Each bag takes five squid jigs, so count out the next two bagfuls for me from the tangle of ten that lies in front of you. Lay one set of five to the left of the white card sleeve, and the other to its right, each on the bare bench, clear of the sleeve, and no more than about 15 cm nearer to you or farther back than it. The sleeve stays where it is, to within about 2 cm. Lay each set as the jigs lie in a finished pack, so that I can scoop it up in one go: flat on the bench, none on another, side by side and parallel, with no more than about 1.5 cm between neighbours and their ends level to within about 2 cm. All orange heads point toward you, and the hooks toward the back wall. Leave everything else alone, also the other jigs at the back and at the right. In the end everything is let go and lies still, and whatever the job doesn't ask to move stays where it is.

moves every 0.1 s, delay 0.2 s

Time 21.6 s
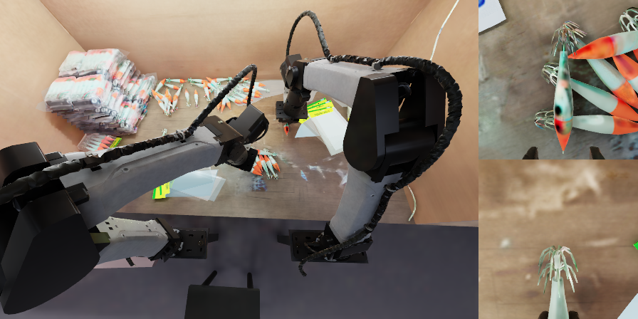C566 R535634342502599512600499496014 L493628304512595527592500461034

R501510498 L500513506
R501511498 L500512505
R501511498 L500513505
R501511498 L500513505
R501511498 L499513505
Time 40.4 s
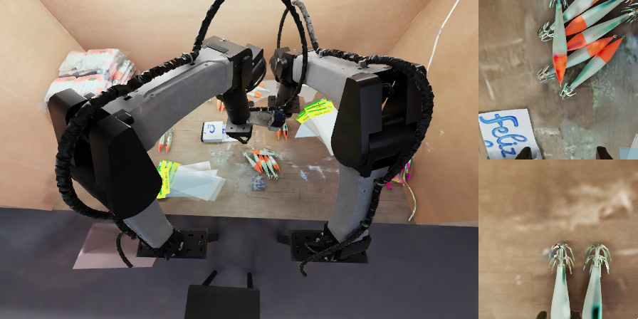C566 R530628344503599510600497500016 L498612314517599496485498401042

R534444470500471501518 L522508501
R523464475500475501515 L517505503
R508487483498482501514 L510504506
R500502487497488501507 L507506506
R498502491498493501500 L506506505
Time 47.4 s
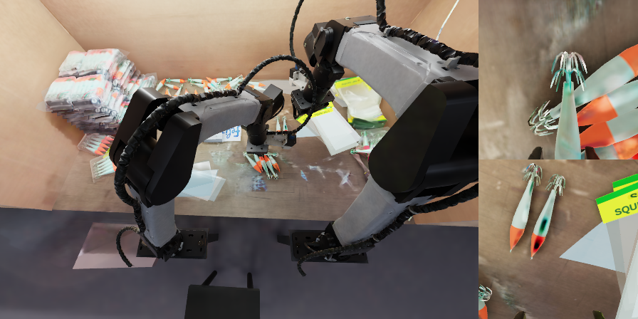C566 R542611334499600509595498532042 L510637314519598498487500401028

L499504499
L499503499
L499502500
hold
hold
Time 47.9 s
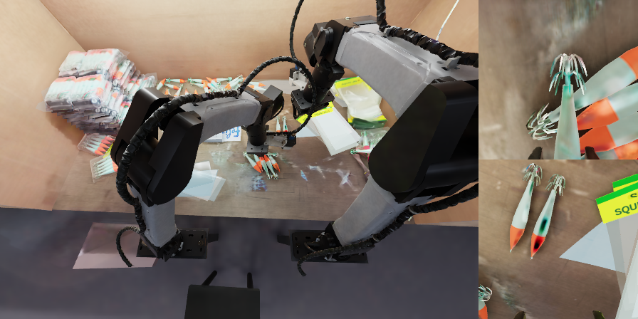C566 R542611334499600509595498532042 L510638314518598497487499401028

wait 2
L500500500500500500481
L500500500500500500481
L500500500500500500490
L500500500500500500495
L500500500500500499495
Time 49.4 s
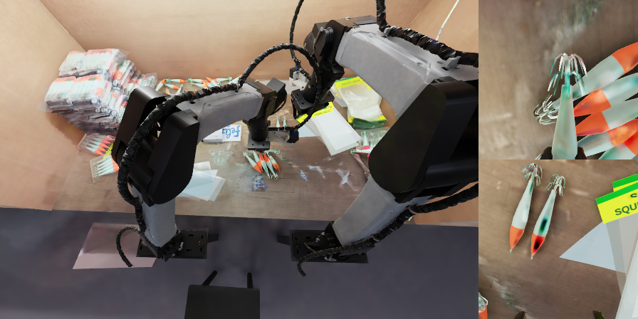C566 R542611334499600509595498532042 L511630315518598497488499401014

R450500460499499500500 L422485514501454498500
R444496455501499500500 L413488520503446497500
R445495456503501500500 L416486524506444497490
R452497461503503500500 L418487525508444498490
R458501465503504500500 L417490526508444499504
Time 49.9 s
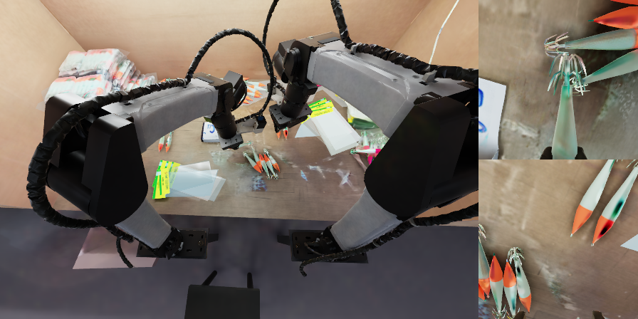C566 R522613319498600504592500539042 L481627317518598502541494409014

R471500475503505500500 L414497525508443500500
R480498482503505500500 L412502525507443501500
R492498491503506500500 L419505523507448502500
R499501496503505500500 L426506523508452503500
R502501498503503500500 L444503519507463503490
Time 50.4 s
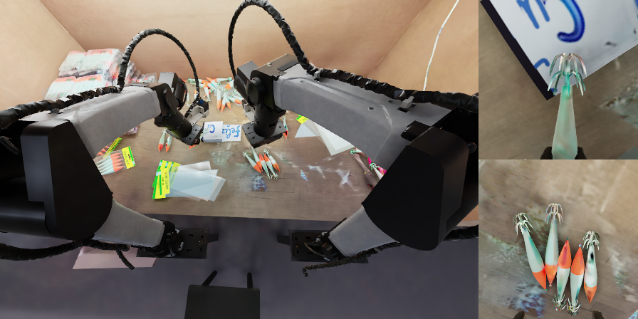C566 R508615309499600504592500539042 L446629323511598516592496460014

R503499498503502500500 L457501515505472503490
R503497498503501500500 L474501511504483503504
R503496498 L485502508504490503500
R503497497 L490500508504495503500
R503496497 L492500506503496503490
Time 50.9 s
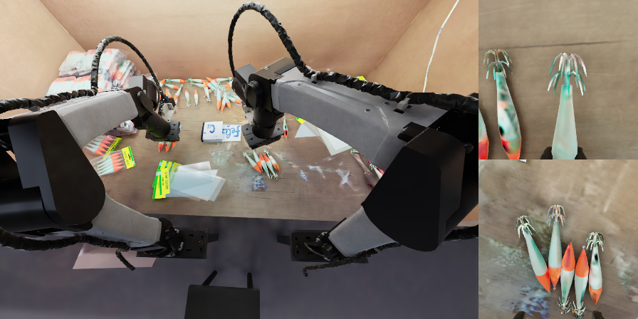C566 R507616309499600504593500537042 L432631327505597522600497493014

R502496498 L492499505502497503490
R501497500 L492498504502497503504
R500499500 L492498503502497503500
L492497504502498503500
L493497503502498503500
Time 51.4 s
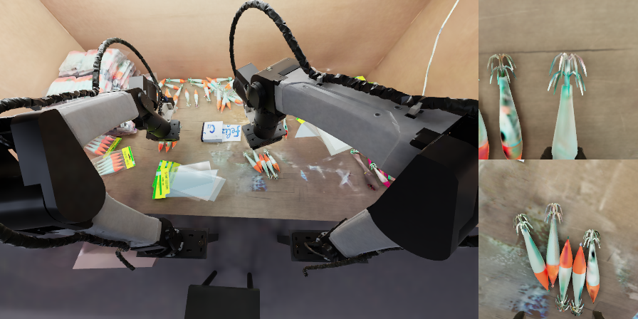C566 R508615309499600507593499536042 L432632328504597523600497494014

L495498502502499503500
L497498502
L499498501
L500498500
L501498500
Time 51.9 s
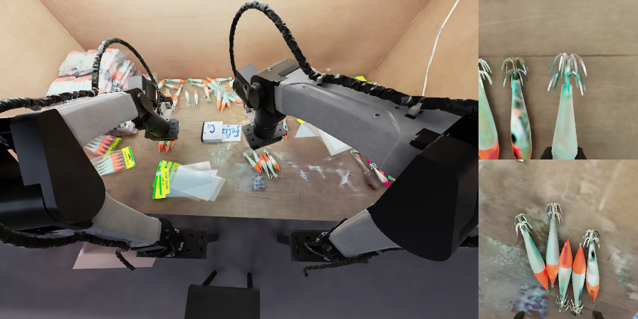C566 R508615309499600507593498536042 L430632328501597524600500496014

L501498500
L501498500
L501498500
L501497500
L501497500
L501498500
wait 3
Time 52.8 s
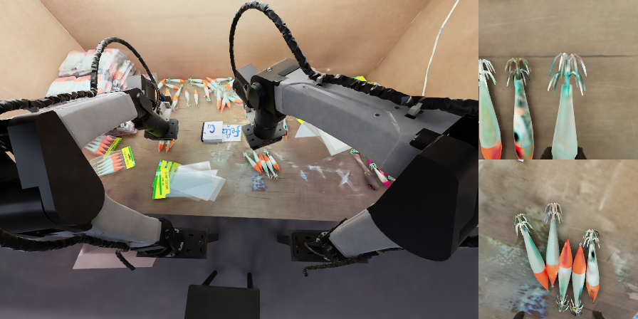C566 R508615309499600507593498536042 L430631328501597525600500496014

R498507503501501501493 L499503499499499499500
R497514506502502501493 L497505498
R495522509504502502495 L496508498499498500490
R493525512505503502500 L494510497500497500490
R493527513505502502500 L494511499500497500504
R493526514504502501500 L495510500
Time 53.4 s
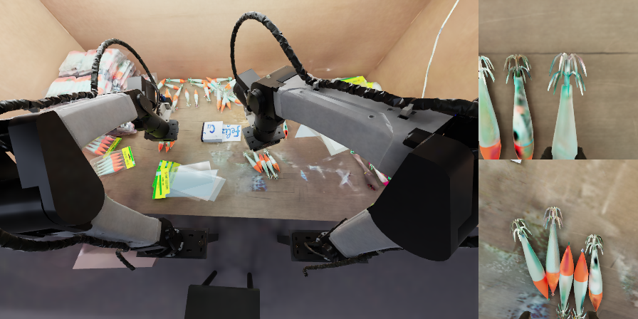C566 R508620309498600509594499535035 L429633327501597524600500496014

R495526512503502501500 L496508503
R496525510 L497509502
R497523508 L498511502
R497521508 L498512501
R498520507 L498513501
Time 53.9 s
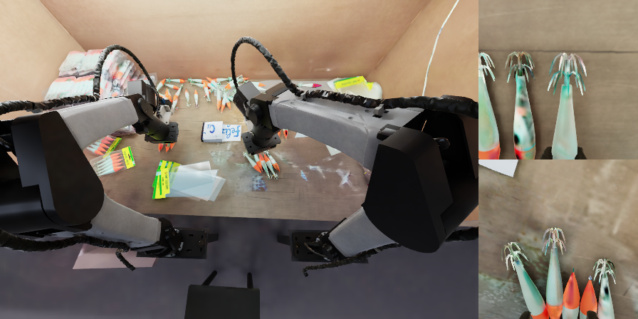C566 R507628311497599511594499534035 L429634327501597526600500498014

R499518506 L498514500
R500517505 L498516499
R500517505 L498516499
R501518504 L498513500
R501518504 L498511500
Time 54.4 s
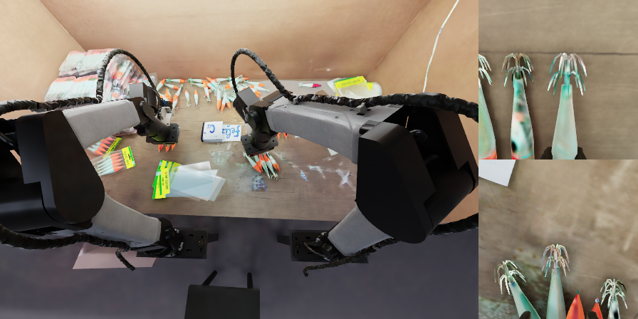C566 R506633313496599513594499534035 L429636327501597526600500498014

R501518504 L498509500
R501517504 L498509500
R501514504 L498509499
R502511503 L498509499
R502508503 L498507499
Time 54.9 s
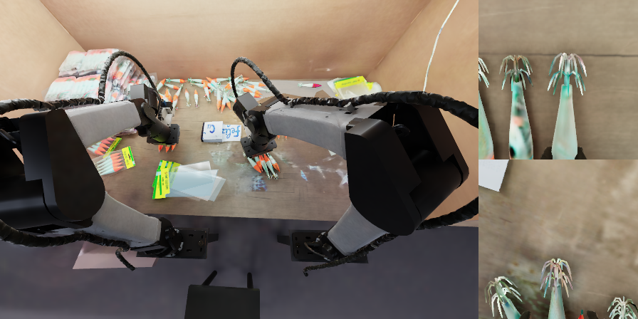C566 R505637313496599512594499534035 L429637328500596526600500498014

R503508502 L499504500
R503508501
R503508501
R503507501
R502504501
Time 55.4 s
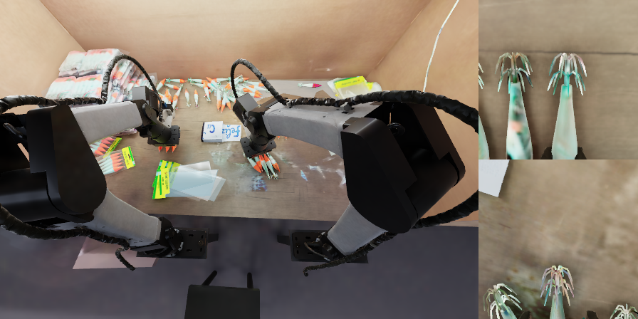C566 R505638313496599513594499533035 L428639327501597524600500499014

hold
hold
hold
R500500500500500500466 L500499500500500500514
R500500500500500500466
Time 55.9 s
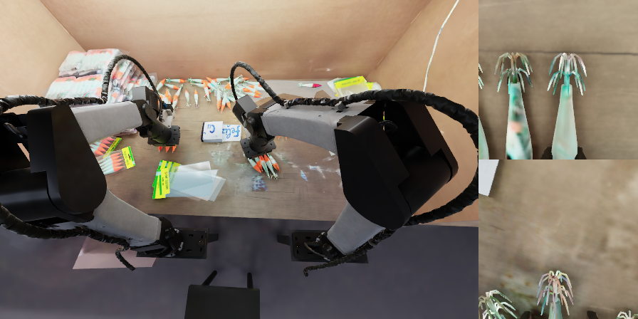C566 R505639313497599512594499533035 L428639327501597524600500499014

R501500500500500499487
R500500499499499499491 L500499500500500500490
R500500499499499500491 L500499500500500500490
R500499500500499500491 L500499500500500500494
hold
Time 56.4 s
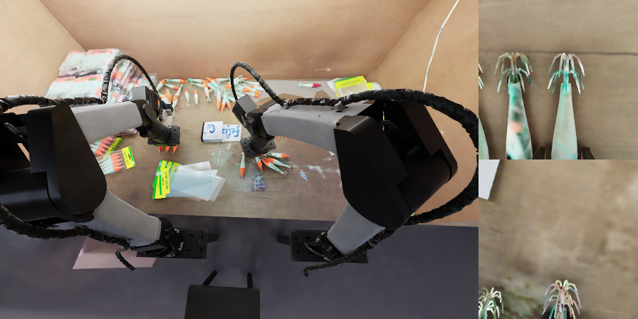C566 R505639314497599513594498533010 L428639327501597524600500499018

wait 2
R500488500 L500495501
R499477500 L501491502
R499460501 L500483504
R498446503 L500477504
R504451514502504502491 L501470502
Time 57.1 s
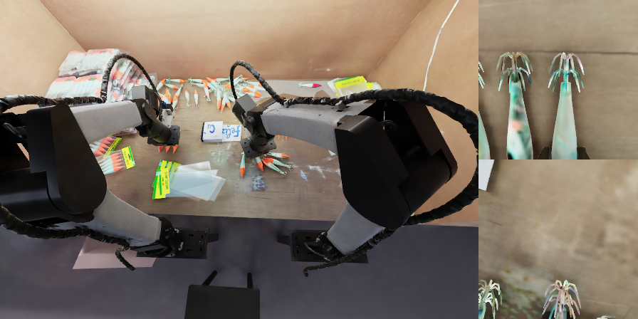C566 R506637313499599510594498534010 L428638328501597524600500499018

R511461523502508502491 L501465499
R523479542501516501491 L508454496501508500500
R531491555499521500491 L515445493501517500500
R533509565498524499491 L528444487500533500500
R534519567498526499491 L539448482499546500500
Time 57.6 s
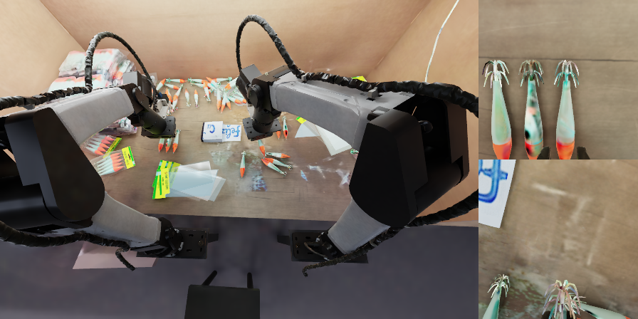C566 R510623327498599514598499522010 L428625330501597525600500496018

R525516549499520500491 L549460477497555499504
R517508533500515500491 L552470475497559499500
R508502514500509500491 L551482474497560499506
R501500508501505501491 L550489475498561499500
R499501503501503500491 L549492477499562498505
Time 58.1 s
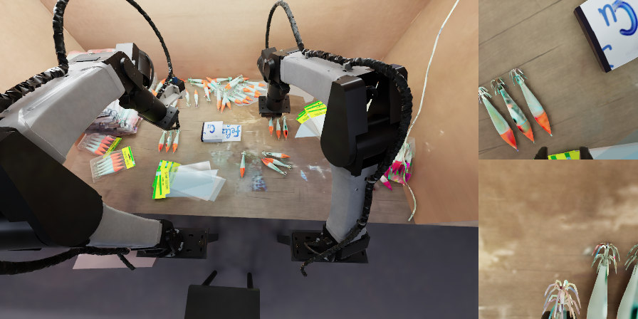C566 R521630346502599512600498498010 L443611326513597519581501441022

R499501502 L548493479499562498500
R499501502 L548496480499562498506
R499501502 L548501479498561498500
R499501502 L547503478497561498505
R499501502 L546504477497561498500
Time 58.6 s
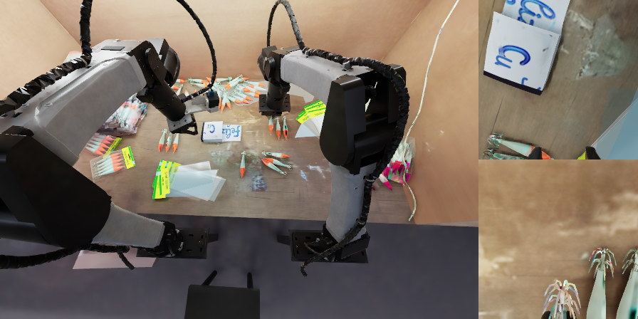C566 R521630347502599512600498496010 L461609320520598506520502402031

R499501502 L545504478497561497505
L544504476497560497500
L540502477497556497506
L536501478497551498500
L526499481496541498500
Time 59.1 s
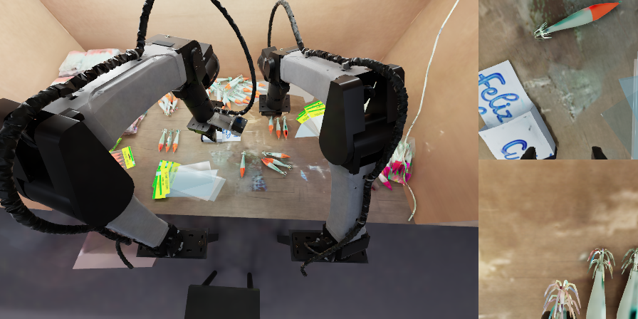C566 R521631347503599511600498495010 L478611315518598491449501414038

L518499483496531499500
L507503485496520500500
L502506487496512500500
L500505489496507501500
L500505489495505501500
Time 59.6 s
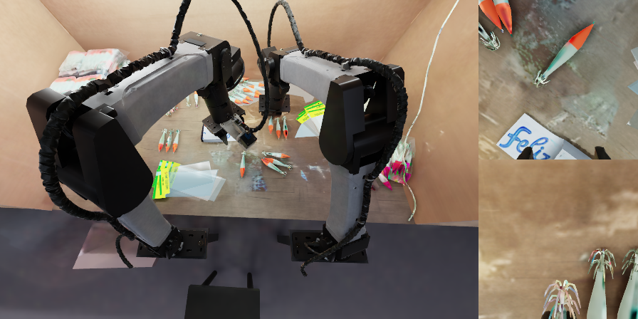C566 R521631347503599512600498495010 L486611312515598486422503437040

L500505489495504501500
L500505489495504501500
L500505489495504501500
L500504489495503501500
L500504489496503501500
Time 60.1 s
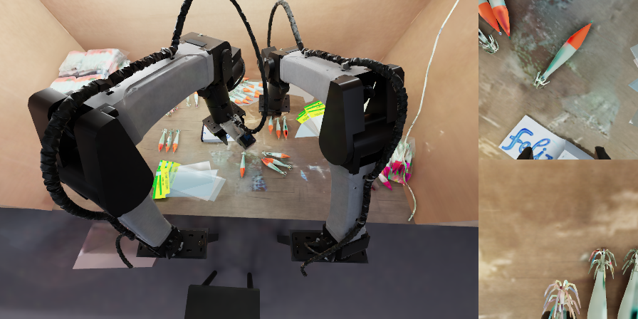C566 R521631347503599512600498495010 L486612312515598485421503439040

L500503491496502501500
L500502494
L500500497
hold
hold
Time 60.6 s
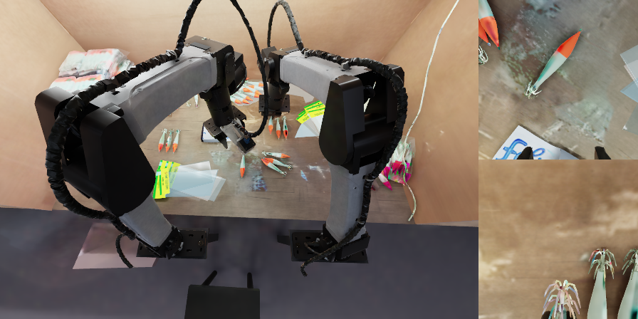C566 R521631347503599512600498495010 L486613310512597481419499441040

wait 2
R501501501
R503504501
R504507501500499501491
R505510500
R506513498
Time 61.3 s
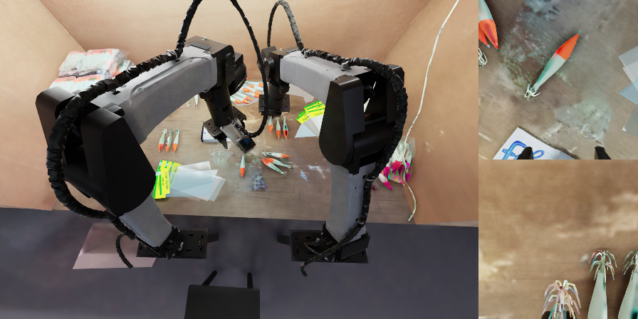C566 R521631347502599513600498495010 L486613310513597480419499441040

R505516495498498500491
R505515495
R505515496
R505514496
R505514495
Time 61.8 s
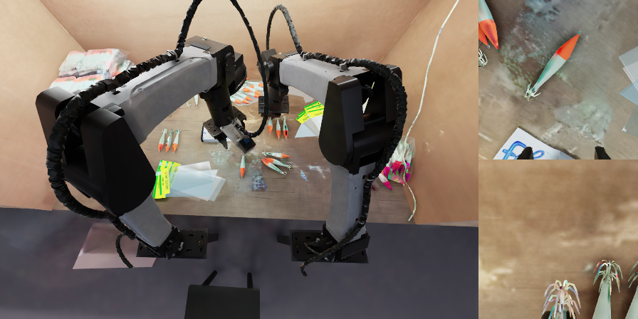C566 R521633348502599514600498497010 L486613310513597480419499441040

R505514495
R505515495497500500491
R505515495
R505515494497500500491
R505512494497501500491
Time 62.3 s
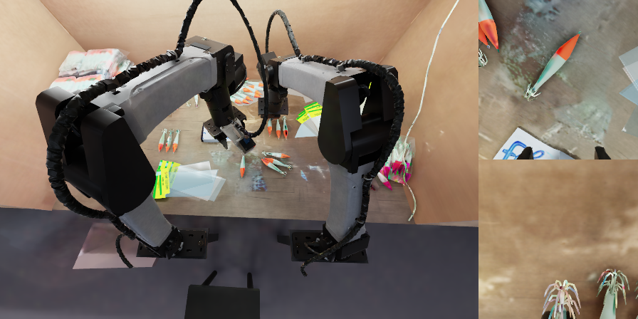C566 R521635348502599514600498497010 L486613310513597480419499441040

R505510494
R505508494
R506508494
R506508494497501500491
R506508493497501500491
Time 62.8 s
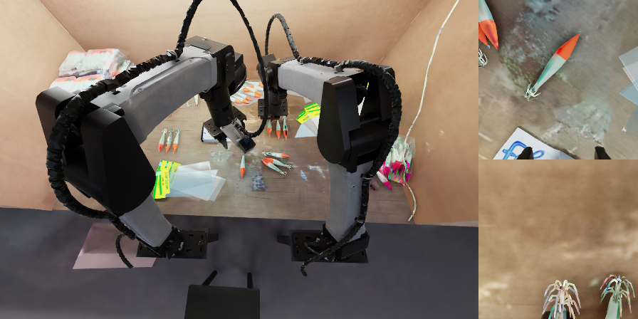C566 R521636348502599514600498498010 L486613310513597480419499441040

R505507494
R503504497
hold
hold
hold
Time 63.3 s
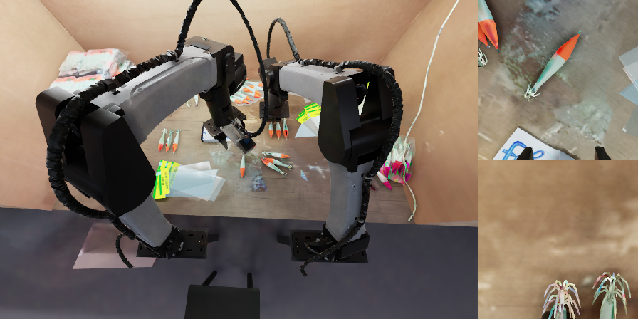C566 R522638347503599512600498497010 L486613310513597480419499441040

hold
hold
hold
R500500500500499500514
hold
hold
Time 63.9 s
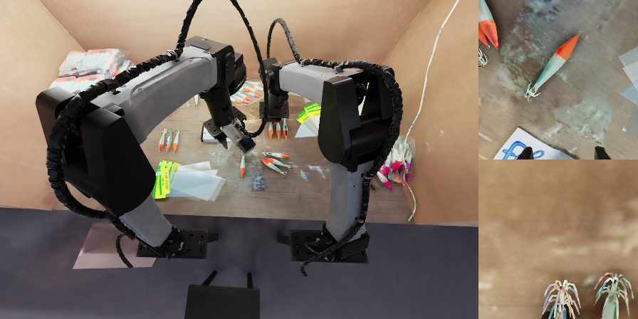C566 R522639347502599512600498497012 L486613310513597480419499441040

R500499500500500500490
R500499500500500500490
R500500500500500500494
hold
hold
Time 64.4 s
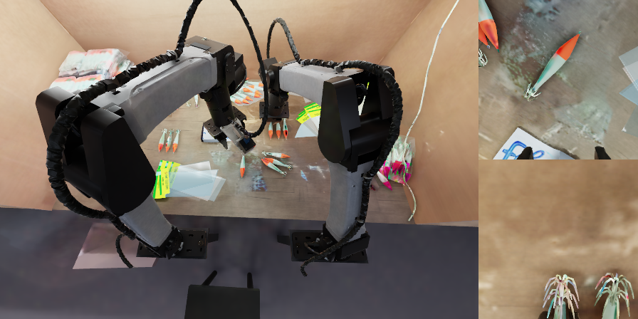C566 R522639347502599512600498497014 L486613310513597480419499441040

hold
R499496501
R498491502
R498483504
R498476505
R498470503 L507499499501501500500
R499466499 L513499498501503499500
R506456497499493499500 L526500496500506500500
